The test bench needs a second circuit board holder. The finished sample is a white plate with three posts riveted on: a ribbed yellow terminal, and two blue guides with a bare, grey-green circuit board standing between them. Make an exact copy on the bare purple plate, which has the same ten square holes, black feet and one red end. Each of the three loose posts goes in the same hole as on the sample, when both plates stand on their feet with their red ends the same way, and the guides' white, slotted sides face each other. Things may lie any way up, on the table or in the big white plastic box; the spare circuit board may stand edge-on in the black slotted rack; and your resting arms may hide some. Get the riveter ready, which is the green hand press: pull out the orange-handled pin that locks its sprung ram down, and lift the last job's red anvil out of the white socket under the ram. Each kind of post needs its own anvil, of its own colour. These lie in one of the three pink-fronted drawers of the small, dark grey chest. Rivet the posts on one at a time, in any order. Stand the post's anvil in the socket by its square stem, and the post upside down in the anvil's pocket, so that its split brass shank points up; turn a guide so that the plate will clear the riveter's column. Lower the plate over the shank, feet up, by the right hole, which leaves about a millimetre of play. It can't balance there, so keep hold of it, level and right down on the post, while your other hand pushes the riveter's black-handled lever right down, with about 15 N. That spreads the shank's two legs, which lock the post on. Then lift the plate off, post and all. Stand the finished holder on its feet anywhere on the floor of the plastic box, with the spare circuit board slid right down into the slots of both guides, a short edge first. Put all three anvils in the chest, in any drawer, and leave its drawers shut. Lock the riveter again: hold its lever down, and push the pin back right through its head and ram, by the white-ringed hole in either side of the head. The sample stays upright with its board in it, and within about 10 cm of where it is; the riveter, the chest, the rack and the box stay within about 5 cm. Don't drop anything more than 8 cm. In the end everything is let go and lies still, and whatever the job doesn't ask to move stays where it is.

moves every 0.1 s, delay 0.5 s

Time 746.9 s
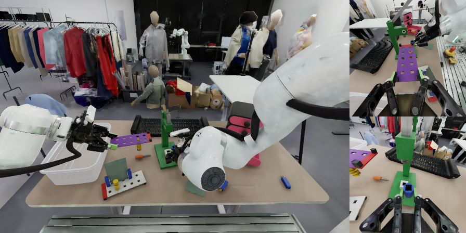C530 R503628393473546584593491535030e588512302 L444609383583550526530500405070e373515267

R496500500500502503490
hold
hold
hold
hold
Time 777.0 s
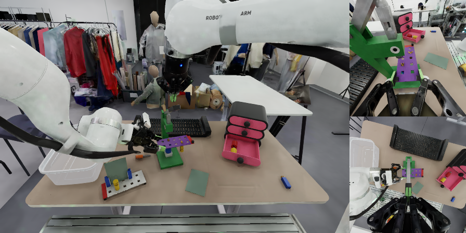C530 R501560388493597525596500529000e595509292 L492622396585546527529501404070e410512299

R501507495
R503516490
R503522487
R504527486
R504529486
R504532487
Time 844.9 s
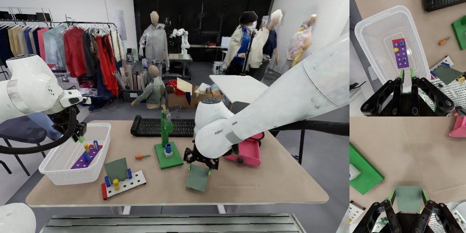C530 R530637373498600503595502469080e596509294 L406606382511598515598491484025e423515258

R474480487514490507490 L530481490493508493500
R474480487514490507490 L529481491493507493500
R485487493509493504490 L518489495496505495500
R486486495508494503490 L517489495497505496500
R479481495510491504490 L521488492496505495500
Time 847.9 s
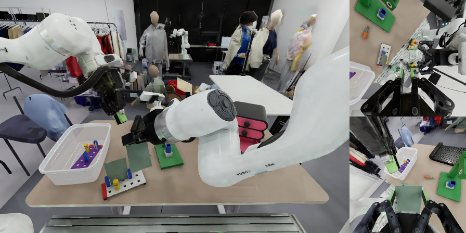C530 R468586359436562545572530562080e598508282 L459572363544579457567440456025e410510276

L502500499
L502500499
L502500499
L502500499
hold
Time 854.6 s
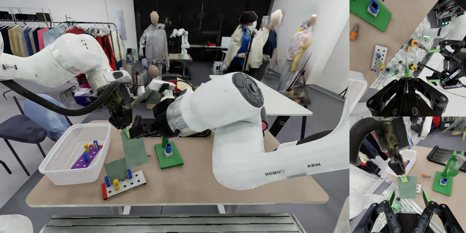C530 R477578354439563549576527559084e609509274 L463583359543581461569442456002e412511270

R499524521504517495500 L469505518510491510498
R501523521505517495500 L470506517509491509498
R501523520505517496500e486500547 L471506518508491508498
R502525520505517496500e492502563 L471506519508492507498
R504526520506516496500 L470506519508492507498
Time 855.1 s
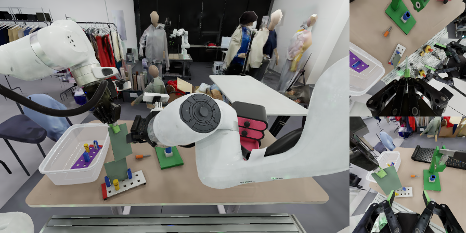C530 R477591365465566567593515534084e594509273 L448584368531594484586465462002e416513260

R505524519507516496500 L470506517507492506498e501501496
R507522518509516497500 L471507518507492506498e500501498
R507524517509516496500e478527559 L471508518507493506498
R507526518509515496500e473531549 L471509518507493506498
R509525519509515496500 L471510518507493505498
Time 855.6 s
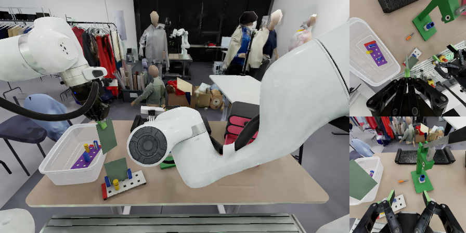C530 R480605376495561579600504503084e585512293 L433586377519598503595482473002e420515256

R510524516510514496500 L472509518507494505498
R510523514510514496500 L473511518505495505498
R510524515510514496500 L474513519504496504498
R508520515508510497500 L475516519503497503498
R506515512505507498500 L478516516502498502498
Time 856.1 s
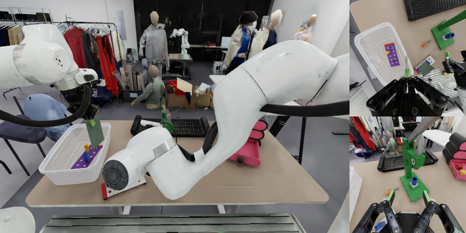C530 R487617386523546586597500474084e574524319 L417590387508598517599494485002e421515257

R504506507502503499500 L488510509
R504505510 L494511506
R505507512 L495513505501500501498
R505507512 L495513505
R504506510 L497508503
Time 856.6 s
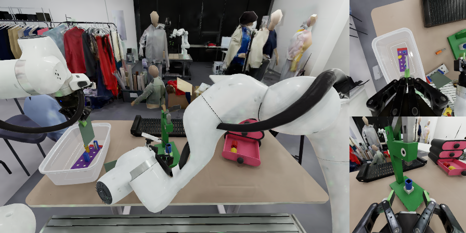C530 R493627393543531585589500454084e562537328 L404597395501597524600501492002e421514262

R503505507 L500503501
R503505507 L500504501
R503506507 L500504501
R502505506 L500504501
R501504504 L500502501
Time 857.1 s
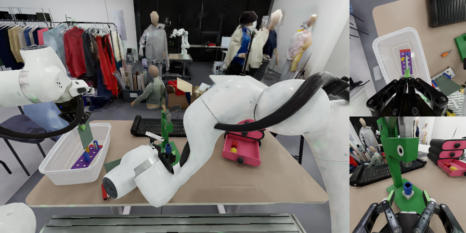C530 R495629399545530584588500453084e562539330 L401602397501597524600501493002e420512266

R501504504
R502504505
R502504505
R501504503
R499503500
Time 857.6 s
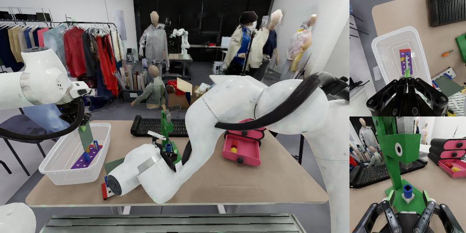C530 R497630402545530584588500453084e563539331 L401604397500597524600501493002e420512266

R498503499e496500497
R499502500
hold
hold
hold
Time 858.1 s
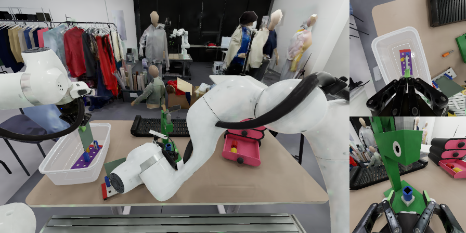C530 R498631403545530584588500453084e564539332 L401604397500597525600501493002e420512266

hold
hold
hold
hold
hold
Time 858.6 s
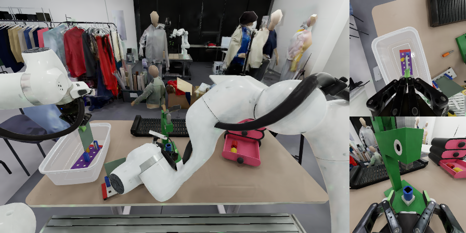C530 R498631403544530584589500454084e563539331 L402604397500597525600502493002e420512266

L500501500
L500503500501500499498
L500503500
L500503499501501498498
L500503499
L500504500
L501506500
L501506500
L501507499
L501508500
L501506500
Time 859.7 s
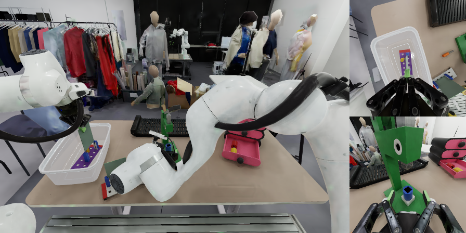C530 R498631403544530584589500454084e563539331 L401605397502597525600500492002e419512266

L500506500
L500506500
L501506500
L501507500
L501507500
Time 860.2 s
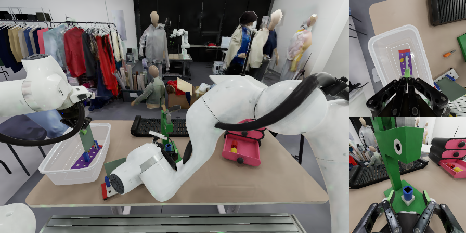C530 R498631403544530584589500454084e563539331 L401609397502597525600500492002e418512268

L500507500
L500506500
L500506500
L501506500
L501507500
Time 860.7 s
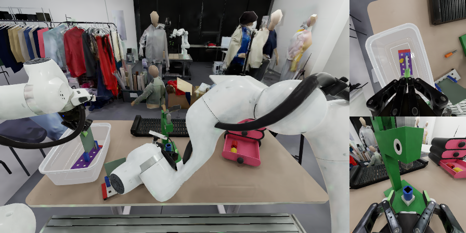C530 R498631403544530584589500454084e563539331 L401612397502597525600500492002e418511269

L500507499
L500506499
L500506500
L501506500
L501507500
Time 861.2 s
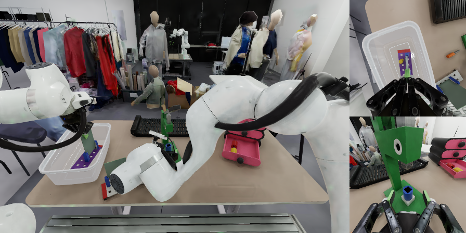C530 R498631403544530584589500454084e563539331 L401615397502597525600500492002e417511270

L500505500
L500504500
L500504499
L500504499
L500504499
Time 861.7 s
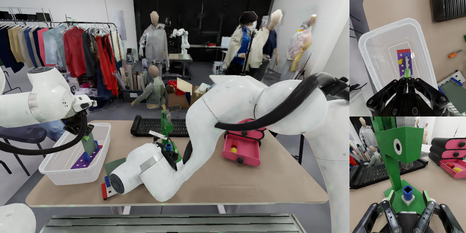C530 R498631403544530584589500454084e563539331 L401618397502597525600500492002e416511272

L500504499
L500504499
L500504499
L500504499
L500504499
R500500500500501500460 L500504499499500500530
R500500500500501500460 L500504499499500500530
R499500500501500500460 L500503499499500500528
R500501499500500500460 L499498500501499500519
R500501500500500500460 L500498499500500500511
R500500500500500500460
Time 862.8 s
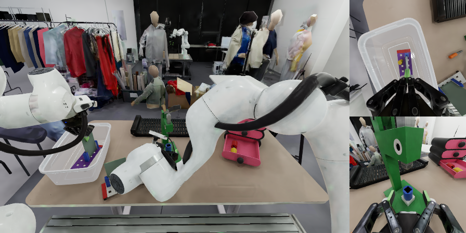C530 R498631403545530584588500453082e563539331 L401618397502597526600500492004e416511272

R500500500500500500460
R500500500500500500462
R500501500500500500470
R500501500500500500470
R500501500500500500470
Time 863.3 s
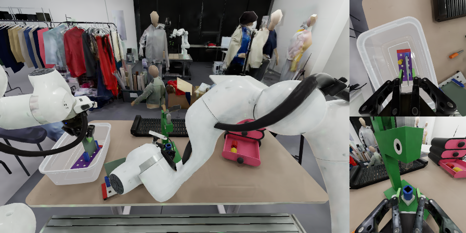C530 R498631403545530584588500453038e563539331 L401619397502597525600500492032e416511272

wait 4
R500497500 L500496499
R500493500 L500491497
R499485499 L501480494
R498477498 L502473492501501500500
R496477492 L511473494501506499500
R493483486 L517478496502510498500
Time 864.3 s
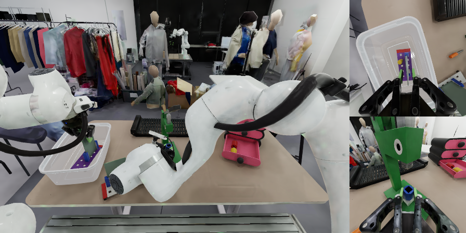C530 R498631403545530584588500453030e563539331 L401619397502597525600500492032e417511271

R492491479 L525488499503514497500
R491494476500501501490 L528495500504517497500
R502495480499503505490 L532505500504518497500
R512495487498504508490 L530509502504517497500
R526495496497504511490 L530513502504517497500
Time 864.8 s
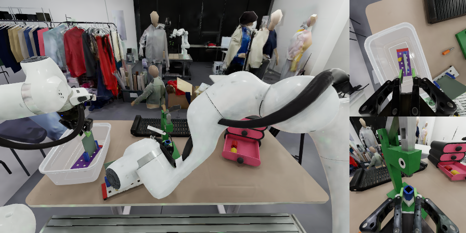C530 R496624401544531584588500453030e564536328 L405607395505596526599499484032e418512265

R533496499496504514490 L530514502504518497500
R536496500496505515490e533466475 L529516501505517497500
R535495500496505514490e531468468 L528517501505517496500
R533496498496505514490 L528518501505517496500
R535497499495506514490 L528519502504517496500
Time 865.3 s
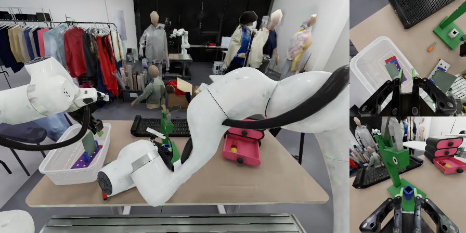C530 R498623392545538581585508448030e567531324 L421609395519594529588497452032e414512264

R536497500495506515490 L526520502504517496500
R534496500496506515490 L525521502505517495500
R533497499496506514490 L522522502505517495500
R534499500495507513490 L522524501505517495500
R534499503495507513490 L519523502504516495500
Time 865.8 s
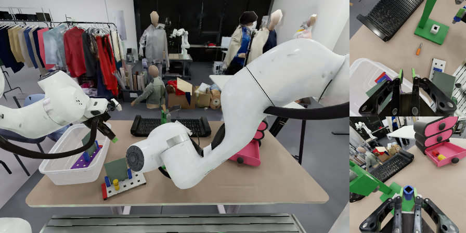C530 R517622393541556572574525438030e582517311 L437618396534590527567497426032e408510272

R533499502495508514490 L518521501504514495500
R533499501495508514490 L513515500503510496500
R533498502494507513490 L509509501502506497500
R533498502495507514490 L503503500501503499500
R532498502495508514490
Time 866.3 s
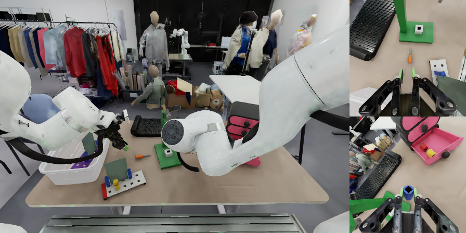C530 R534622394533572561557537426030e590510291 L449630396549585520540499408032e406510286

R532498501495507514490
R531498502495507514490
R532498503494508514490
R531499502494508513490
R529498502493508513490
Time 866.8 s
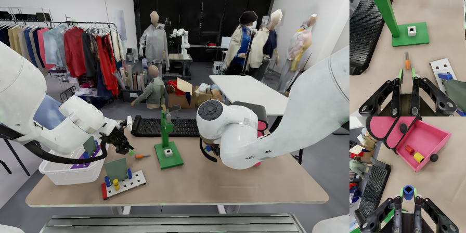C530 R552623395522585549534540415030e594509280 L453635396555582517529500404032e406510293

R531498503493508514490
R531498503492508514490
R530498504493508513490
R529498504493508513490
R529499505492509514490
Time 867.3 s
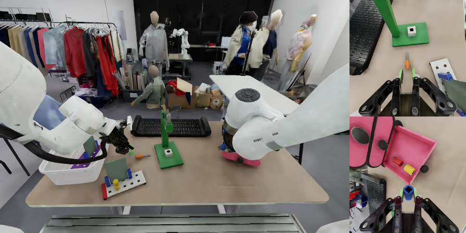C530 R570625396508593536509535407030e600508278 L453634396555582517529500404032e406510293

R530499506492509514490
R529499507493508513490
R524503509493507512490
R521508511493507511490
R513514513495505508490
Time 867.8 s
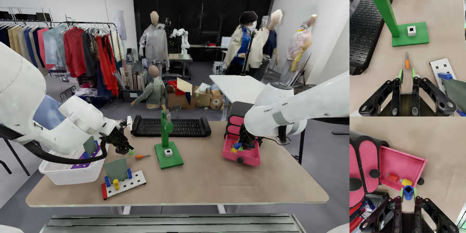C530 R587626398490597521485520403030e607508281 L453634396555582517529500404032e406510293

R506517510498502505490
R501514506499501503490
R501510504
R501507503
R499507503
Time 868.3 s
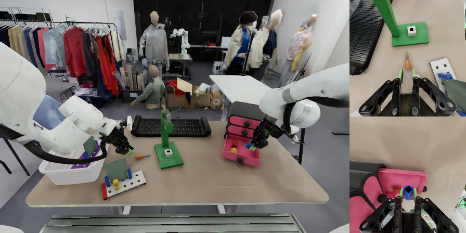C530 R601630401473596511469502405030e609508290 L453634396555582517529500404032e406510293

R499506502
R499505502
R499503502
R499503502
R500504502
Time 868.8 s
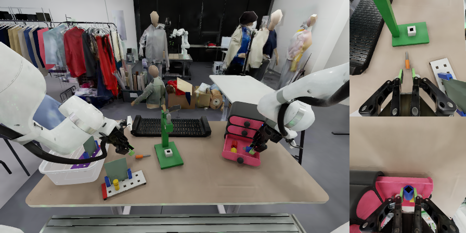C530 R601637403471595509468500405030e608509298 L453634396555582517529500404032e406510293

R500503502
R499500502
R499497502
R499498501
R499498501
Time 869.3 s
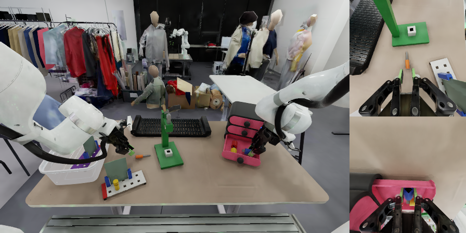C530 R601641403471595509468499405030e607510301 L453634396555582517529500404032e406510293

R499498501
R500498501
R500498501
hold
hold
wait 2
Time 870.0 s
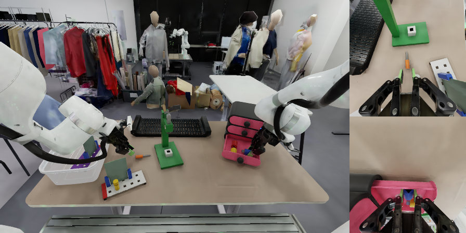C530 R601641403471595510468500405030e607510302 L453634396555582517529500404032e406510293

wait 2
R500500500500500500514
R500500500500500500514
R500500500500500500514
R500500499500500500509
hold
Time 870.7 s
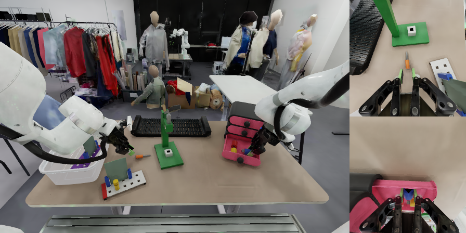C530 R601641403471595510468500405030e607510301 L453634396555582517529500404032e406510293

hold
hold
hold
hold
hold
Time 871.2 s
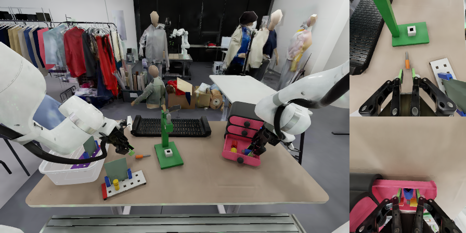C530 R601641403471595510468500405044e607510300 L453634396555582517529500404032e406511295

hold
R502495500 L504506502
R503490499 L508512503
R506479497 L513519505499500501500
R507473495 L514521506
R504473490500495498500 L513518506499499501500
R499478485501491496500 L511516505
R491486479502488494500 L506508503
R487490476502485492500 L502502502
R486493477502483492500
R487494481502483493500
